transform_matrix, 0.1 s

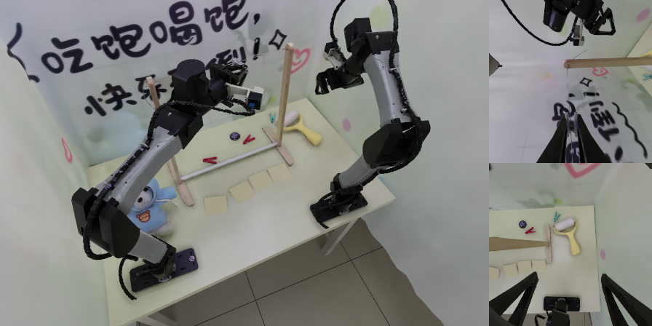R 277 -357 302, 47 0 -88, 0 -100 0, 93. L 276 -52 445, 51 -86 -2, -1 1 -100, 15. Camera -295 157 878, 55 -20 -81, -35 -94 0
right matrix: 0.883 -0.003 0.470 0.277 -0.004 -1.000 0.001 -0.357 0.470 -0.003 -0.883 0.302; gripper: 0.093
left matrix: -0.860 -0.013 0.510 0.276 -0.510 0.015 -0.860 -0.052 0.004 -1.000 -0.019 0.445; gripper: 0.015

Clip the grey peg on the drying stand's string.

left matrix: -0.863 -0.013 0.506 0.276 -0.506 0.017 -0.863 -0.055 0.003 -1.000 -0.021 0.447; gripper: 0.010
